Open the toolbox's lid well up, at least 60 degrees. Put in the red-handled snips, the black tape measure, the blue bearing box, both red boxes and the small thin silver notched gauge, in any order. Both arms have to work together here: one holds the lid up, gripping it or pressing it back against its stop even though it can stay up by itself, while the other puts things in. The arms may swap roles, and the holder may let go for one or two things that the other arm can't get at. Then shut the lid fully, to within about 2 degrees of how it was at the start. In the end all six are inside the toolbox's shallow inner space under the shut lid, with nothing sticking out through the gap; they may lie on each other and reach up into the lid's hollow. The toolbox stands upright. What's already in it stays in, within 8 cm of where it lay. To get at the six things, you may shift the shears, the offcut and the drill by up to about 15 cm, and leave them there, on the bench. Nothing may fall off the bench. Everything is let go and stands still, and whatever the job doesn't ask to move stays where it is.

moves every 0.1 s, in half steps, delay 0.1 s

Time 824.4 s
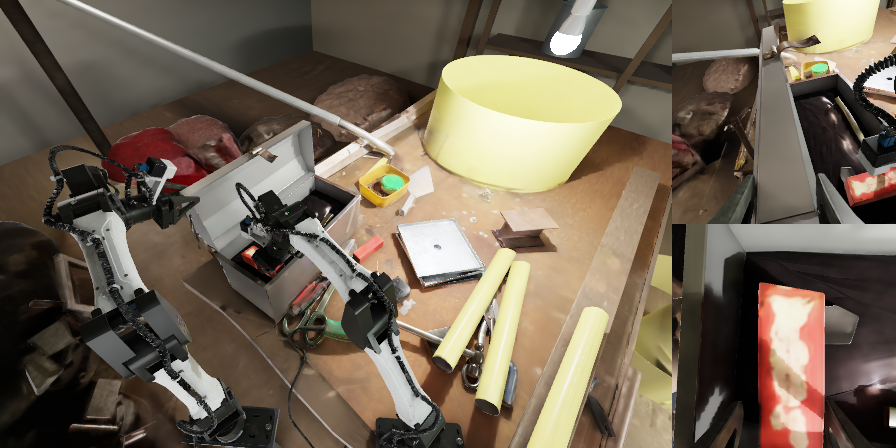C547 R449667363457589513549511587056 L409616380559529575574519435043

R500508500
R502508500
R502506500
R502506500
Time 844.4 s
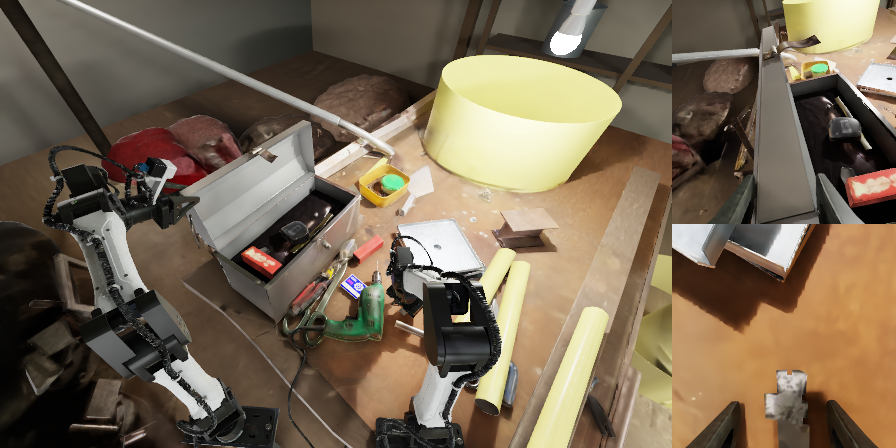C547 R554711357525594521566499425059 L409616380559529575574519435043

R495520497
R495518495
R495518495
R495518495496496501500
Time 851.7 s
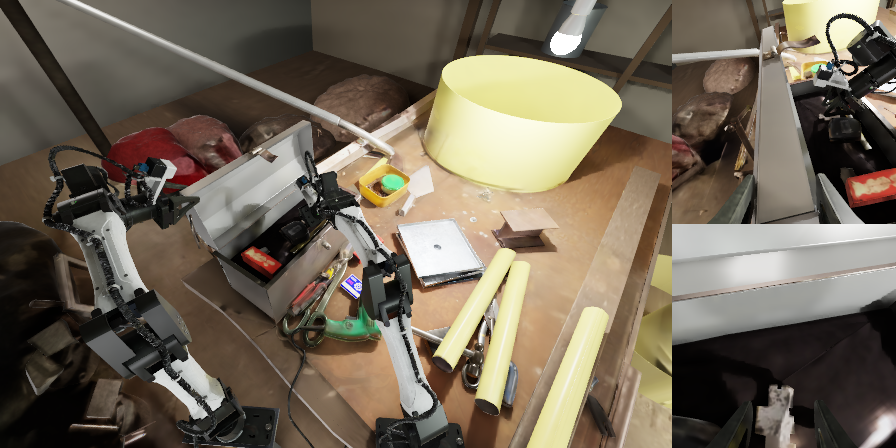C547 R471670418448566554572500569043 L409616380559529575574519435043

R500496498
R500494498
R500494498
R502472498
R505450495502500502500
R536424466497500495500
R567418437489500486500
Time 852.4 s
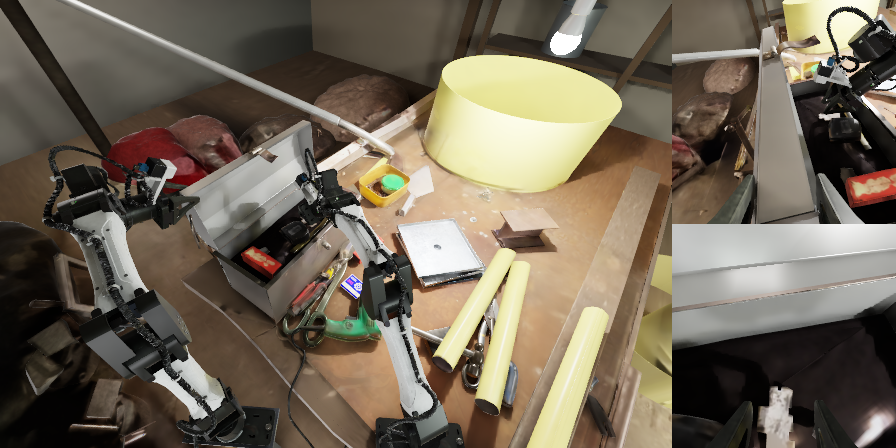C547 R471667418448565555572499569043 L409616380559529575574519435043

R604418399483500475500
R628414378482498471500
R632460365481498467505
R624510368481498465505
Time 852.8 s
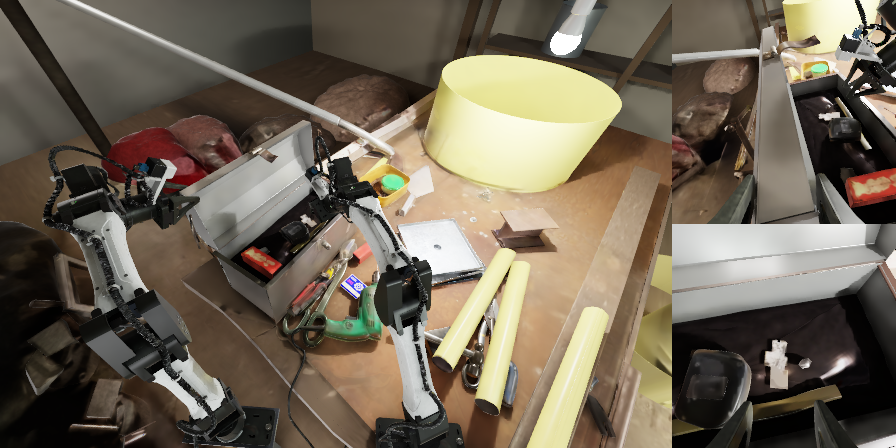C547 R484653405453571552572497569044 L409616380559529575574519435043

R605586376476496464511
R592632389479496466509
R582652403483496467514
R579644418492498469510
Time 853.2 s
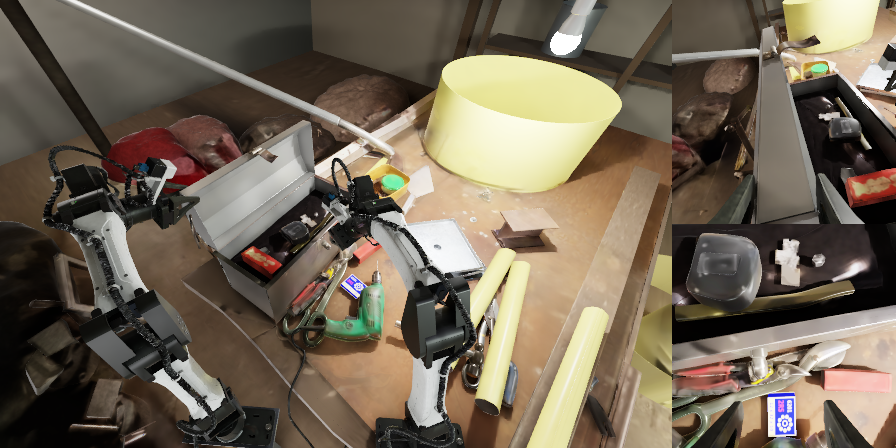C547 R500665383463584539570497571058 L409616380559529575574519435043

R571626436501498473514
R568616445505498474509
R545594479510498480505
R524576509511498485500
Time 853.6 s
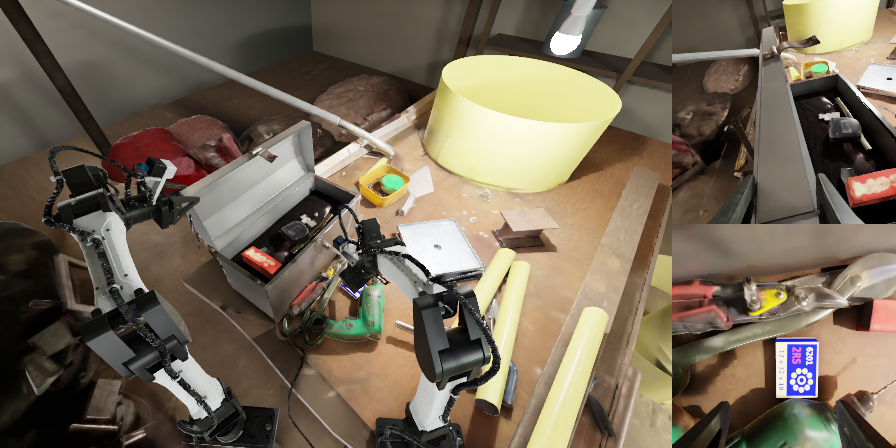C547 R510690367474592530569495573073 L409616380559529575574519435043

R508536531515498493500
R506522529511500494500
R509524514503500493500
R511528504496500493500
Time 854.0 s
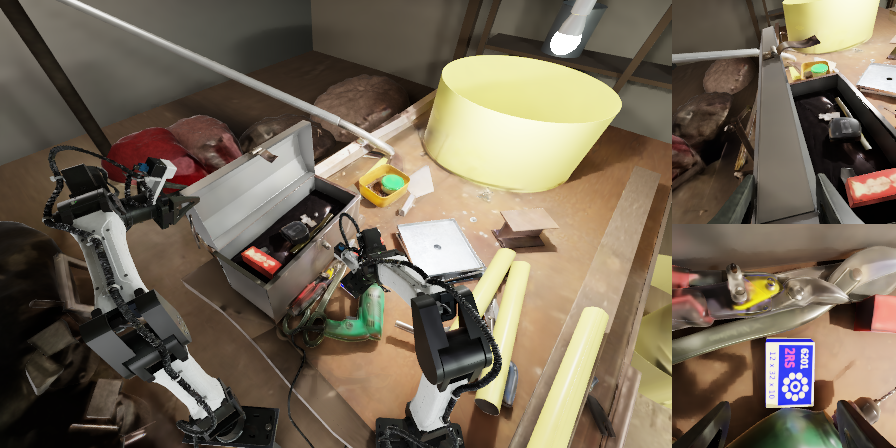C547 R511693369475589537568489573073 L409616380559529575574519435043

R512530498494500491500
R511532496492500491500
R511528496493500493500
R509518496495500495500
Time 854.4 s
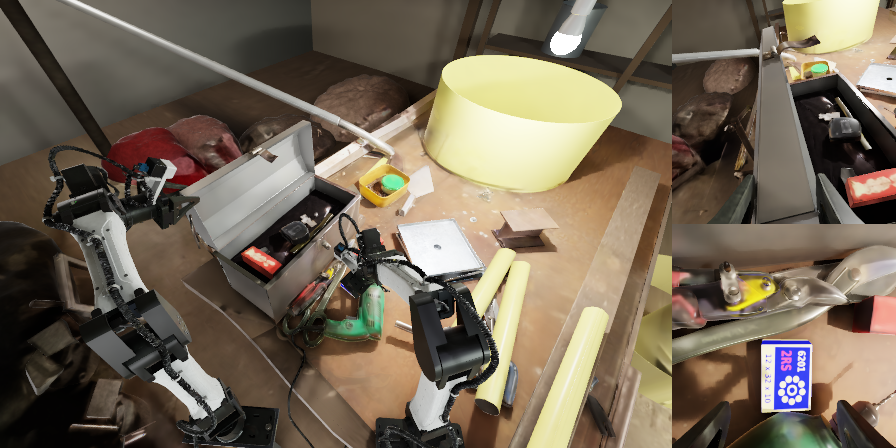C547 R512695370476590537568488573073 L409616380559529575574519435043

R505506497
R504502497
R502502498
hold
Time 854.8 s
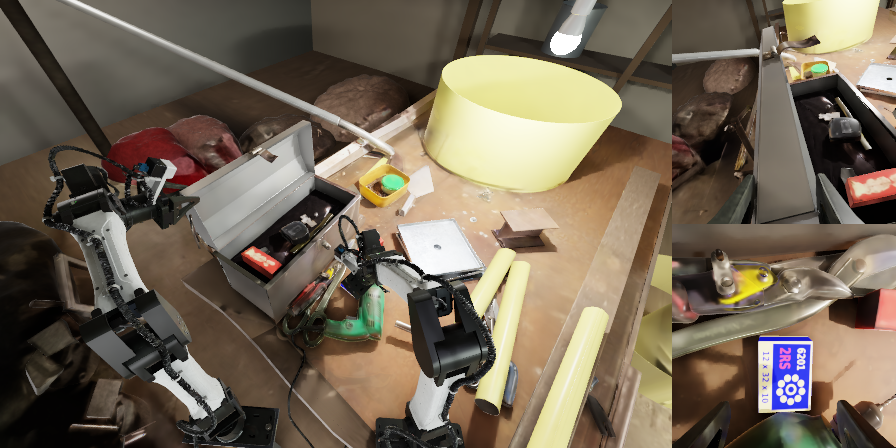C547 R512697370478591536567487573073 L409616380559529575574519435043

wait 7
R497514507500502498500
R493528518500504498500
R489546527502506498500
R481552539506506499500
R477536546513506502500
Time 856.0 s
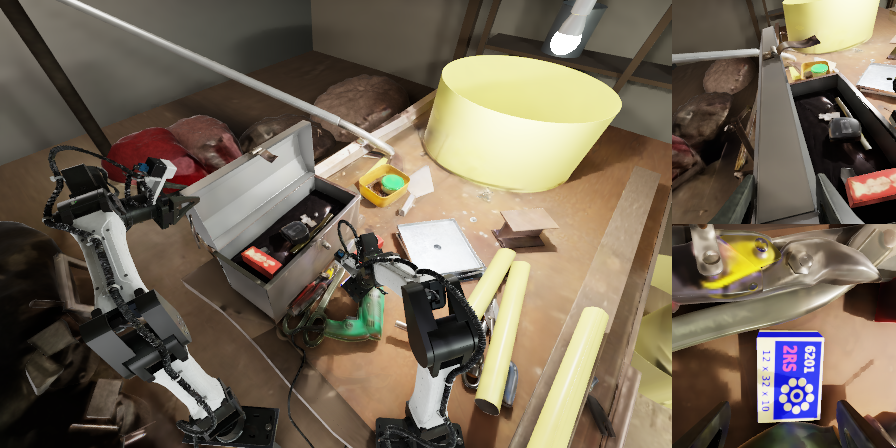C547 R513704369481593531568490573073 L409616380559529575574519435043

R477524546515504505500
R477508539515502505500
R482504532513502505500
R486500523511504504500
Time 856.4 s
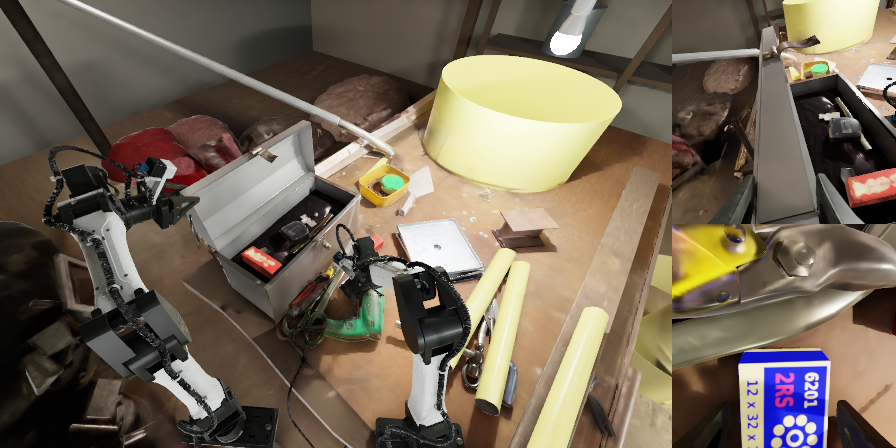C547 R512710372481593533568489572073 L409616380559529575574519435043

R488500519509502504500
R487500517507502503500
R488500513507502503500
R488500513507502503500
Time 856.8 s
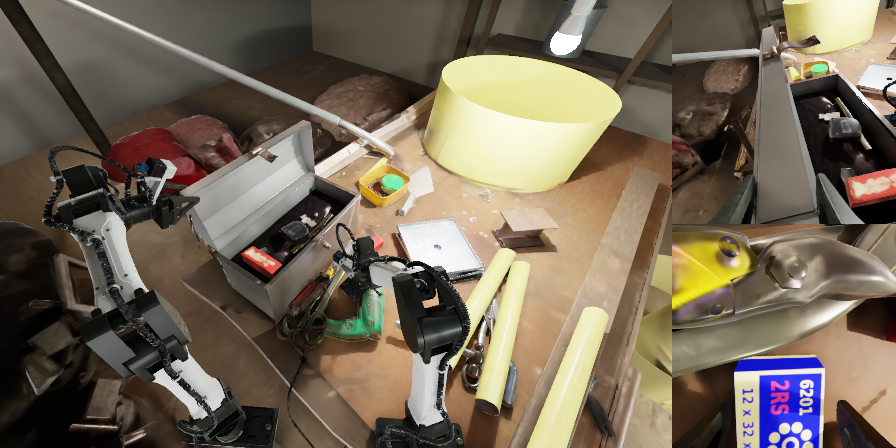C547 R512710373480592534569488572073 L409616380559529575574519435043

R488500513507502503500
R490500510
R493500506
R494502501500500500466
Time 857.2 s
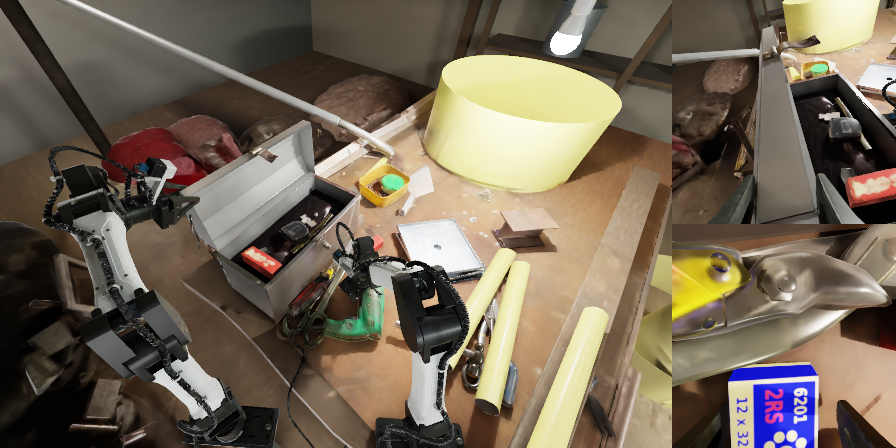C547 R511710375480591537570487571073 L409616380559529575574519435043

R495502497500500500466
R497500496500500500481
R497500496500500500486
R497500496500498500486
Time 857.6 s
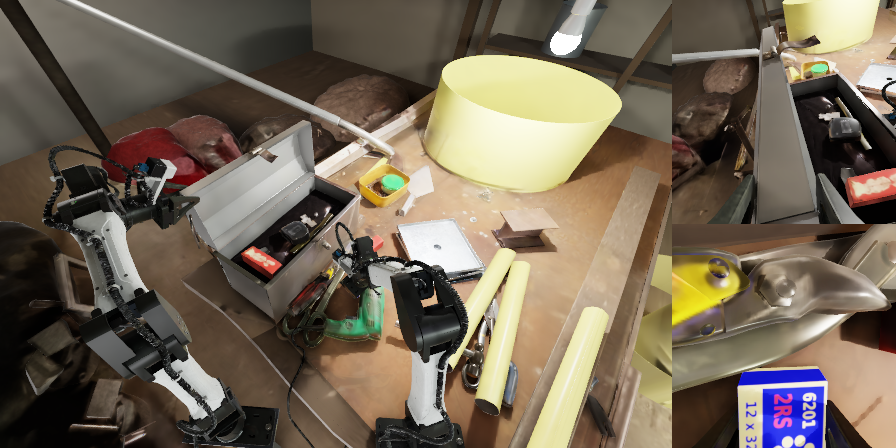C547 R511710375480591537570486570054 L409616380559529575574519435043

R497500496500498500486
R503496504
R511494512
R519490525
R526486536
R523472534
R524460526
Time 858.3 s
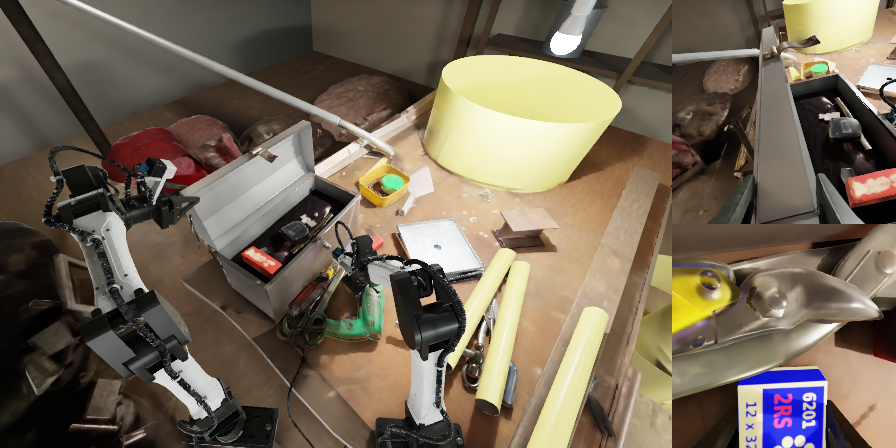C547 R511710378480590538570486570054 L409616380559529575574519435043

R522436518
R520418516
R519386512
R516358509
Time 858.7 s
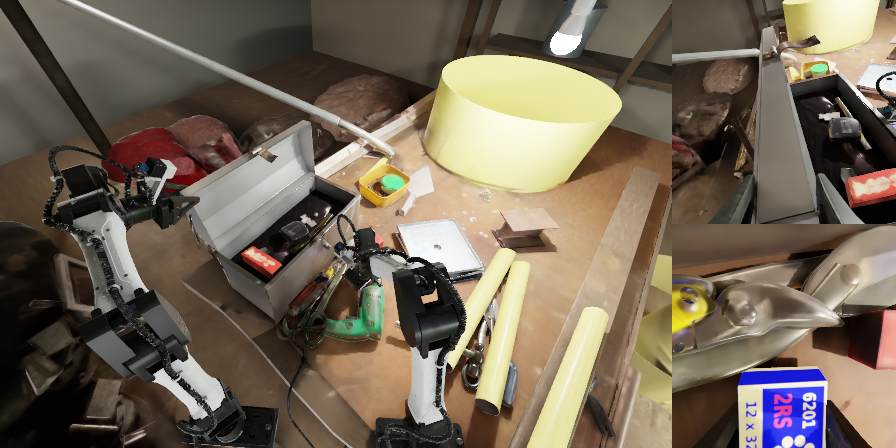C547 R513706380482591536570486570054 L409616380559529575574519435043

R515374503
R514400497
R514436491
R514456491
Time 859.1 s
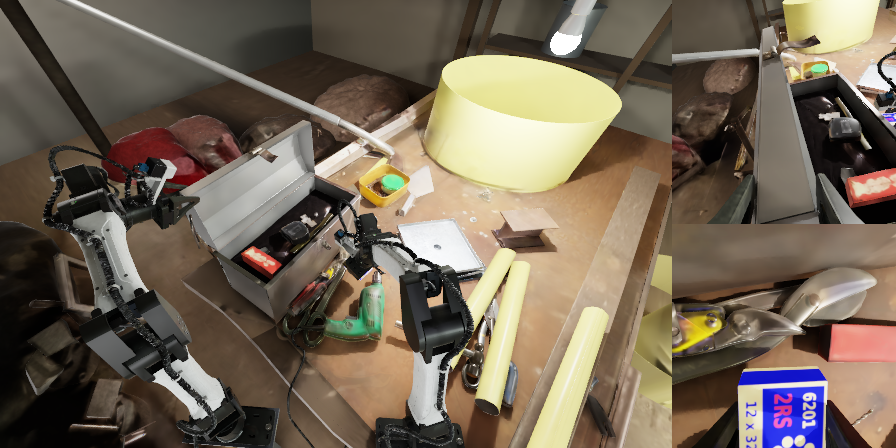C547 R513695382482591537570485570054 L409616380559529575574519435043

R514454497
R513452502
R509452504505498505490
R503456505507498505490
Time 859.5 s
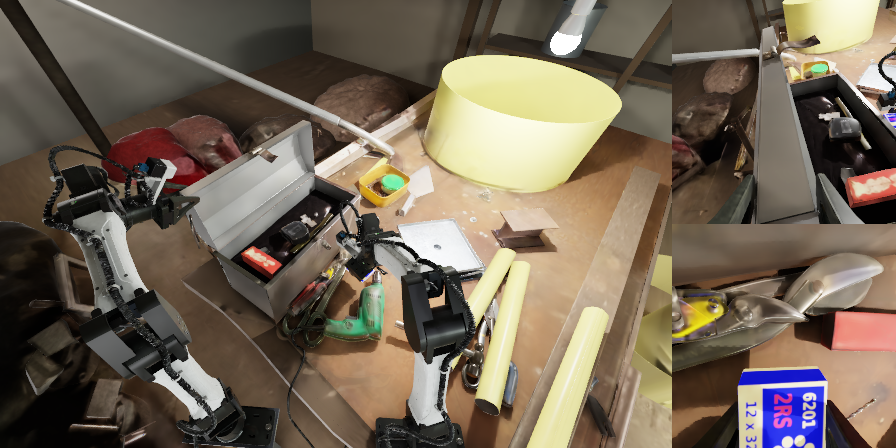C547 R515693381482592535569487571054 L409616380559529575574519435043

R496474503
R498494498
R498508498
R500508500
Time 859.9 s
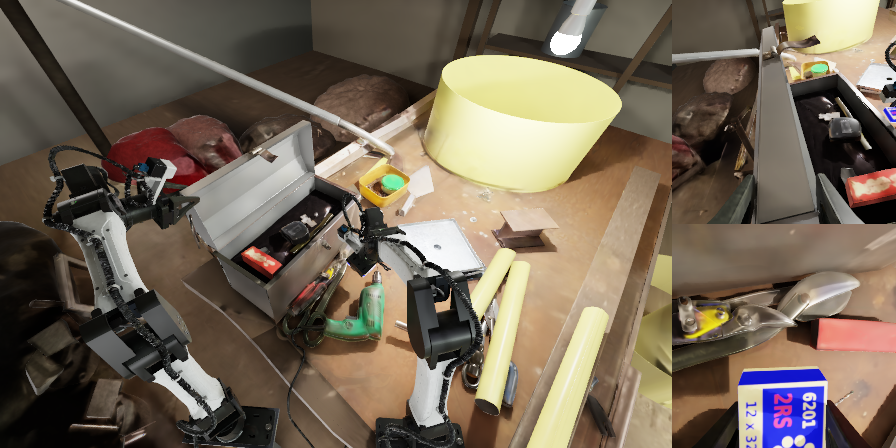C547 R515688381480591537569486571054 L409616380559529575574519435043

R500508502
R500508502
R500508502
R500508502
R500508502
R500506502
R500506502
R490472510503502504490
R482438520507504507490
R466384534513508512490
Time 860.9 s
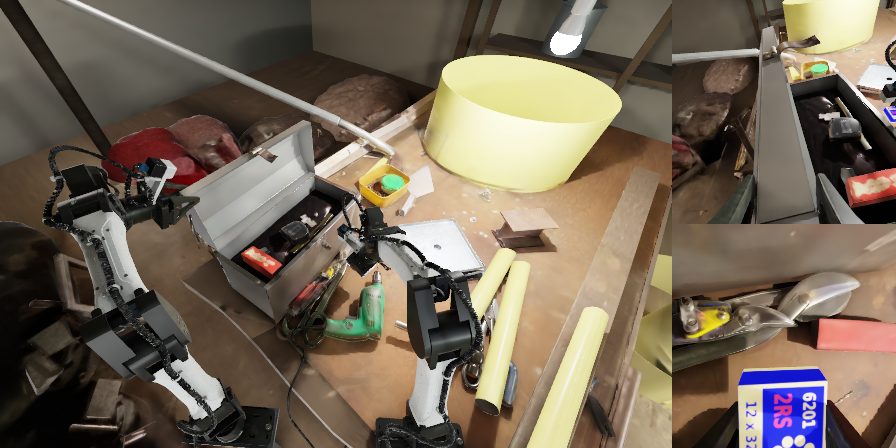C547 R514686382479590538569486571054 L409616380559529575574519435043

R454352536516510517490
R441348539514510520490
R426366536510510520490
R402416551506510521490
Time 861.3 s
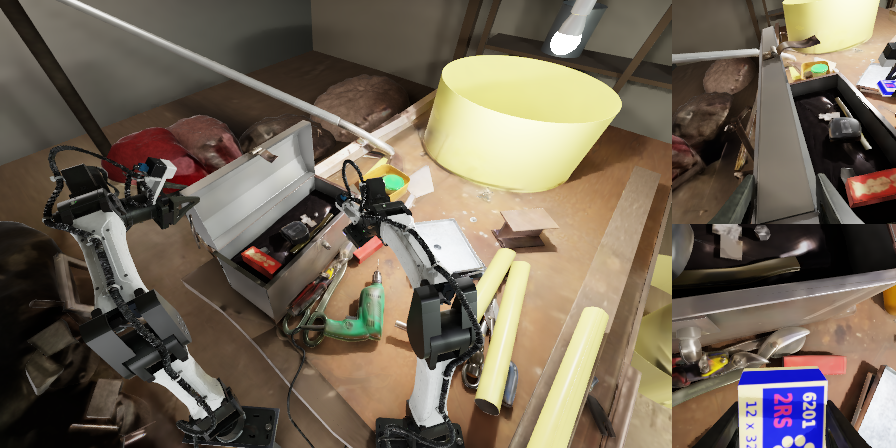C547 R509659392474581553573480565054 L409616380559529575574519435043

R387462566504510522490
R372500583504512522490
R365510597511514522490
R382526592514516520490
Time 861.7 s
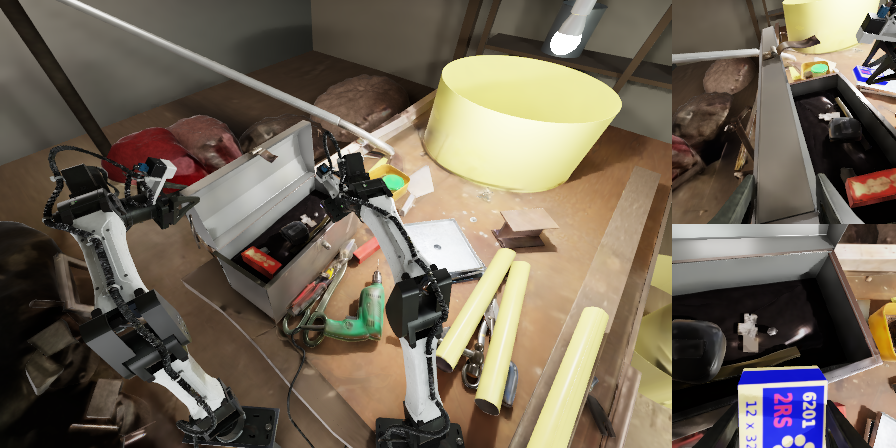C547 R491648405465572560576484563054 L409616380559529575574519435043

R404540577516516517490
R434562558510514510490
R450566555509512506490
R461558549509510504490
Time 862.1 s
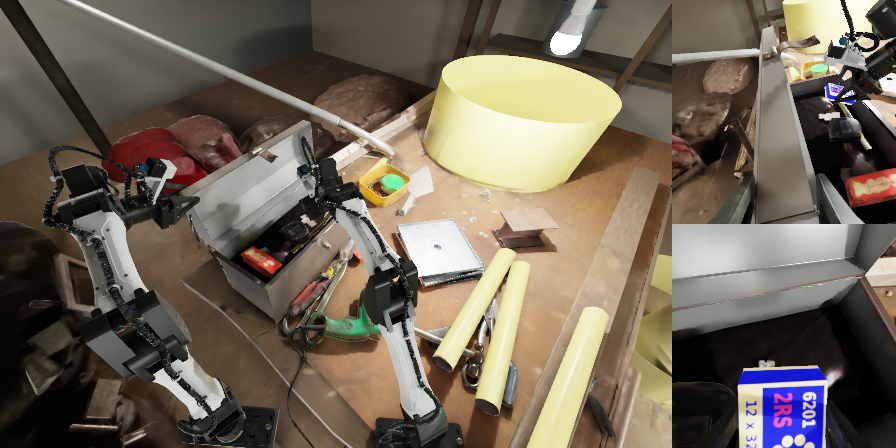C547 R477657414463569562579488560054 L409616380559529575574519435043

R463554540509510502490
R466534534509508504490
R467516529511506504490
R472500524513506503490
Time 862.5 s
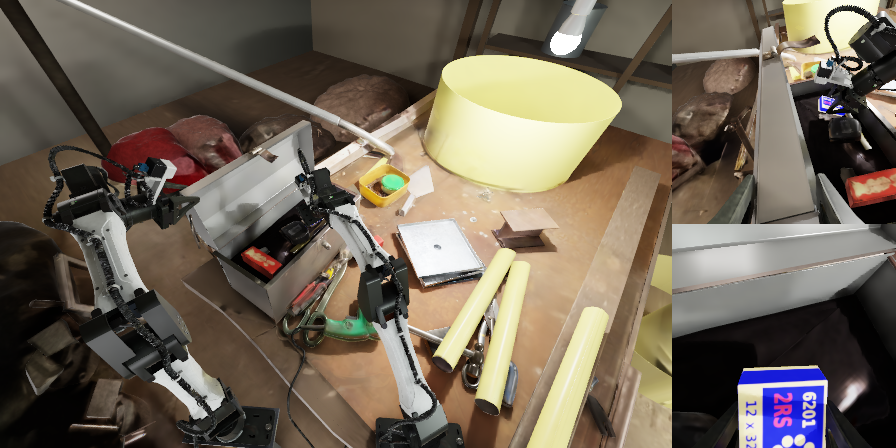C547 R474668417465571561580489559054 L409616380559529575574519435043

R478494521513506503490
R481494518511506504490
R481496516511506504490
R483496516509506504514
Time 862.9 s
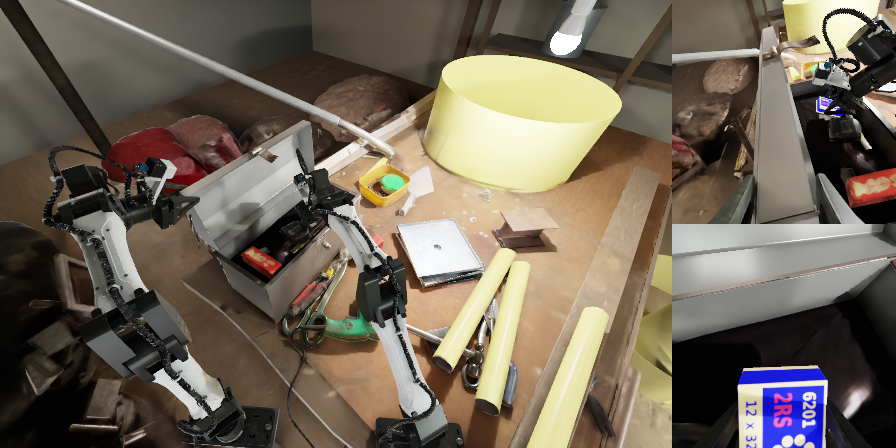C547 R473668418465570562580489559054 L409616380559529575574519435043

R483496516509504502512
R484500511507504503509
R489504508
R497508505
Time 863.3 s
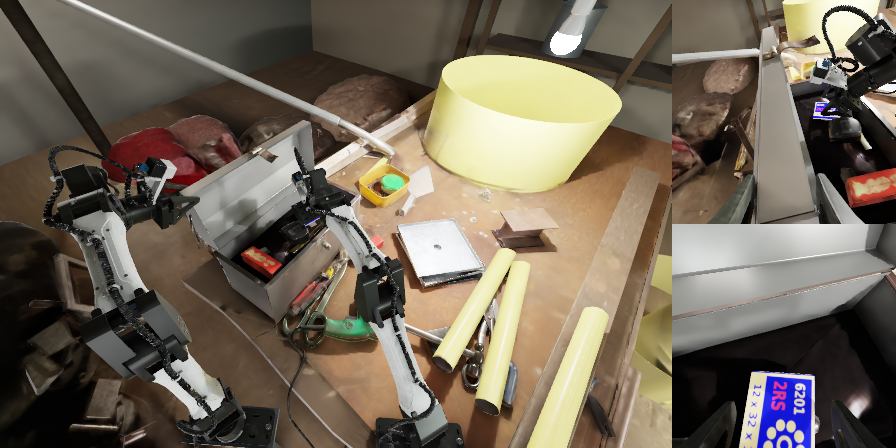C547 R471666420464567565581488557066 L409616380559529575574519435043

R503512504
R504516499
R504516499
R504512497
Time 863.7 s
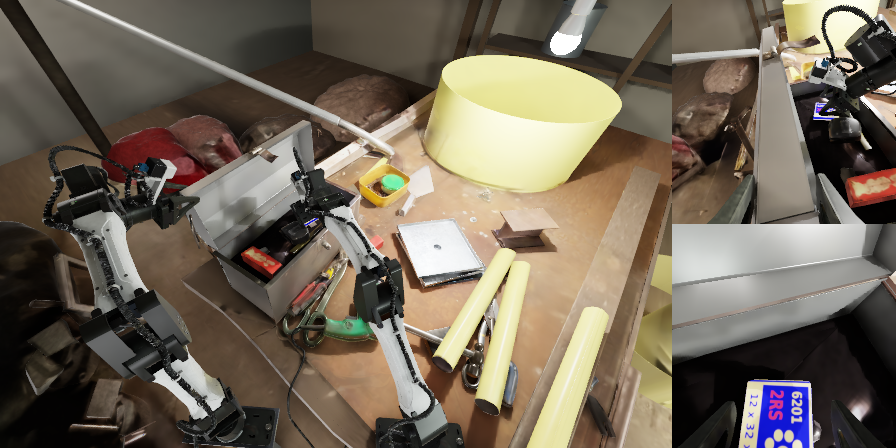C547 R470666420465566566582487556066 L409616380559529575574519435043

R504510497
R504510497
R504504499
hold
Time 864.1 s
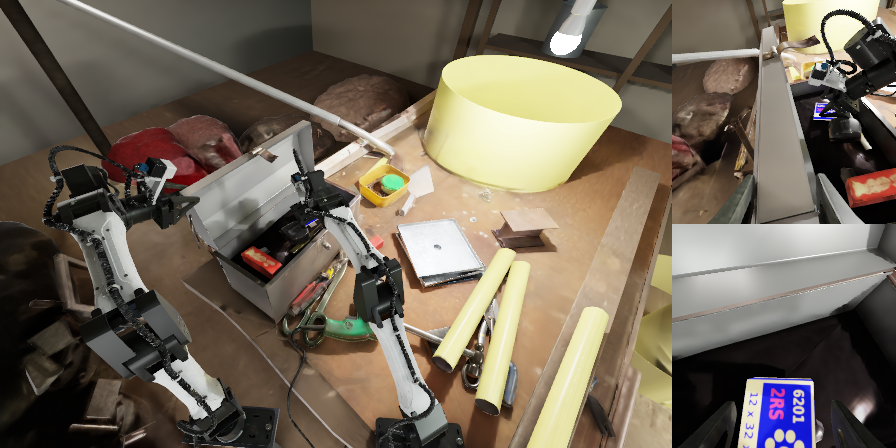C547 R470668420465567566582487556066 L409616380559529575574519435043

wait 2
R516488489
R530476477
R561448457502502500500
R593424438500506498500
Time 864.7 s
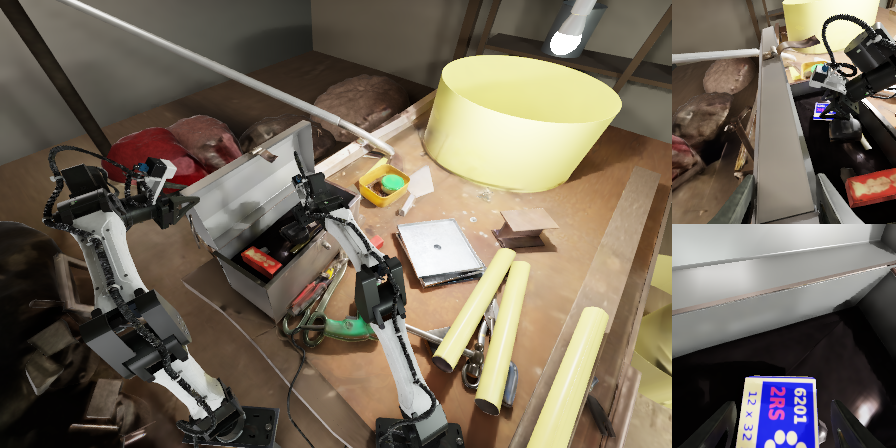C547 R471669419465567566582488556065 L409616380559529575574519435043

R635406440498532500500
R657386451501558506500
R663386458504580511500
R665402456500592512500
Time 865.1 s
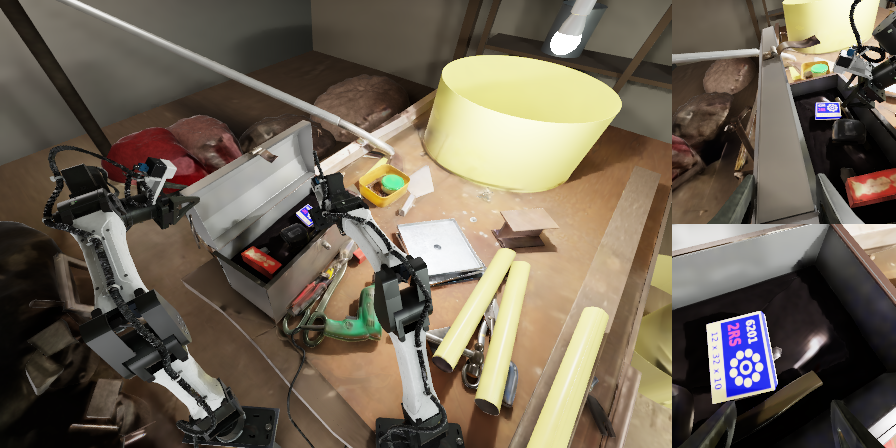C547 R489663411476570567590490543065 L409616380559529575574519435043

R651458461496600511500
R638506468490604510500
R620566475486608511500
R603598483486612509500
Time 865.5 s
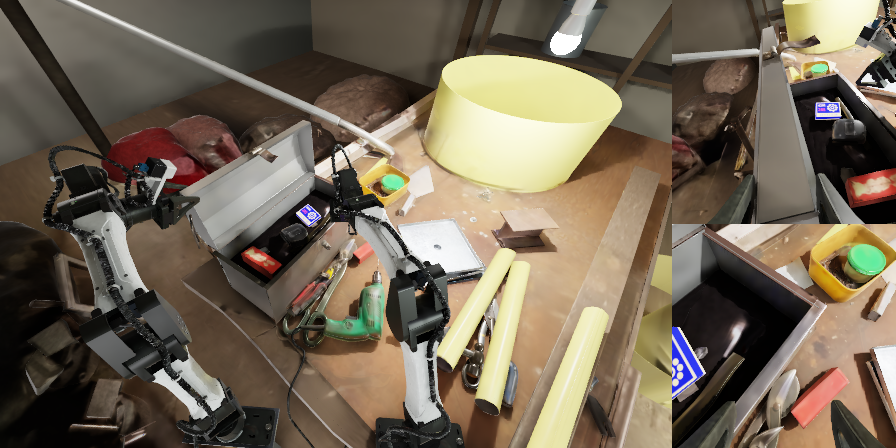C547 R508658408504570571600496499065 L409616380559529575574519435043

R593634493483614508495
R585652495483614508495
R580638492487600505500
R580616490492586502500
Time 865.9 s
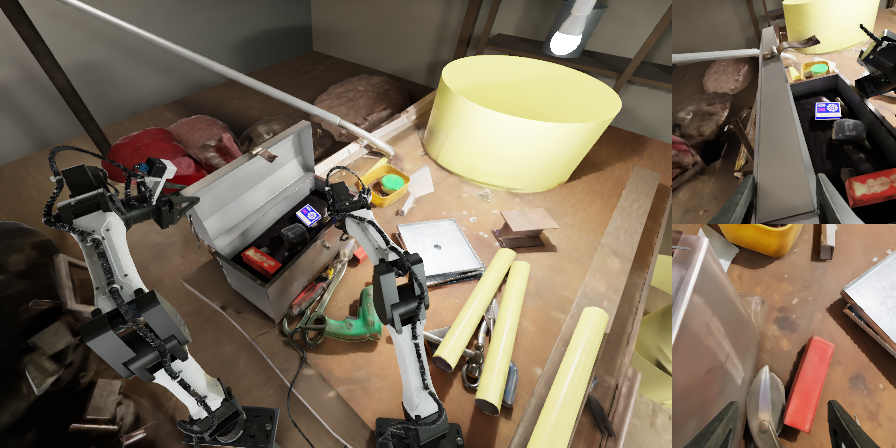C547 R517681410532577555587500450061 L409616380559529575574519435043

R574582491498558498500
R568562492499536494500
R551528490498520492500
R533508493500512492500
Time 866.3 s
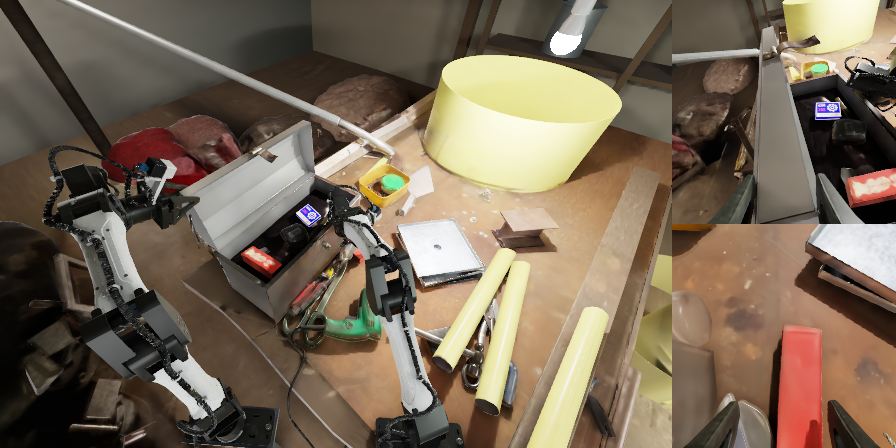C547 R524697411544579543570500429061 L409616380559529575574519435043

R524500495501508494500
R521500494498506492500
R521500492496506493500
R522500489496506493500
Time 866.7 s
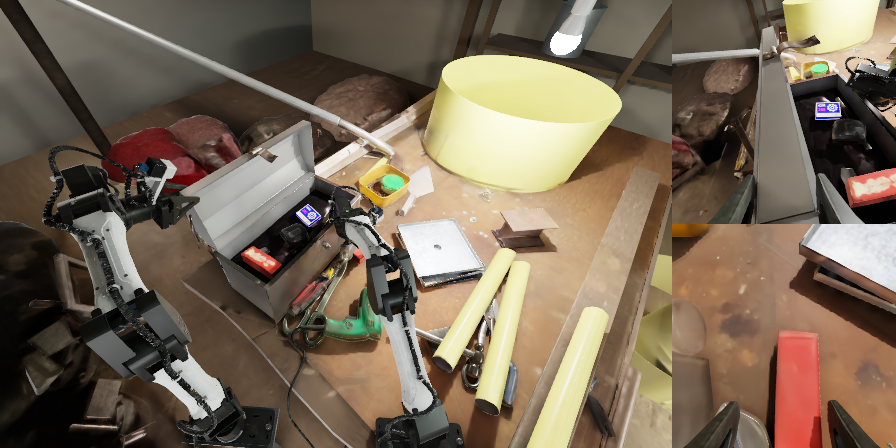C547 R525698411544579543568502427061 L409616380559529575574519435043

R520500490494504493500
R516502491494504493500
R512504489493502495500
R506502491495500497500
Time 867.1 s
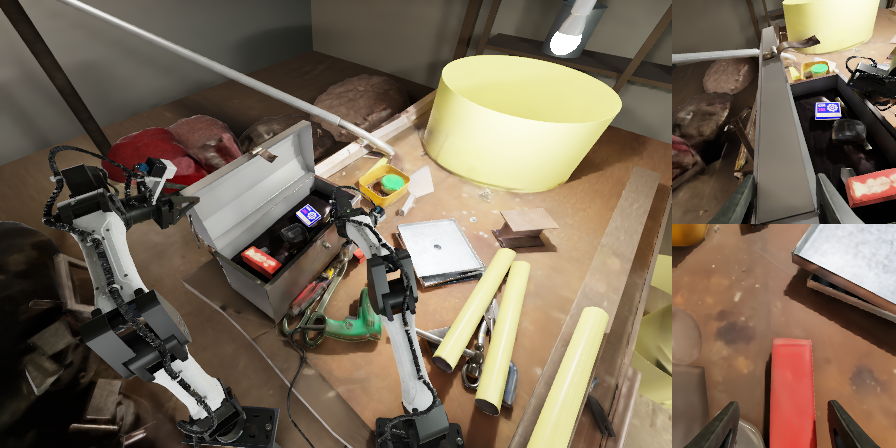C547 R527698411547577542567500426061 L409616380559529575574519435043

R501498496
R501498496
R501496496
R501496496
R501496496
R501498496
R501498496
R501498496
R501498496
R501498496
R507516503
R514534507
R517548511
R517562515
